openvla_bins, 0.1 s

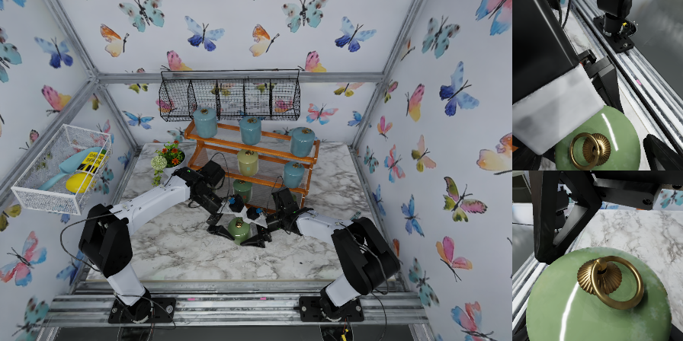R -46 212 785, -93 35 15, -18 -74 65, 75. L -58 178 751, 70 67 26, -44 69 -57, 89. Camera 872, 0 -63 -78

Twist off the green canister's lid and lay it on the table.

128 128 128 128 128 128 96 128 128 128 128 128 128 255
